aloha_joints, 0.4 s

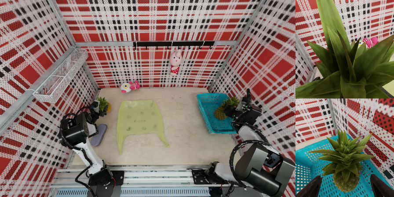R joints -35 79 46 7 -11 -1, 367 -519 187, 84 -34 -42, -41 -91 -7, 81. L joints 27 118 42 77 41 12, 461 414 125, 97 -25 0, -24 -95 -21, 81. Camera -53 57 795, 64 0 -77, -1 -100 -1
[0.471, 2.059, 0.731, 1.336, 0.724, 0.204, 0.85, -0.609, 1.374, 0.805, 0.131, -0.199, -0.016, 0.86]

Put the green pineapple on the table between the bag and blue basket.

[0.502, 2.005, 0.680, 1.311, 0.773, 0.205, 0.86, -0.581, 1.611, 0.907, 0.293, -0.164, -0.004, 0.86]
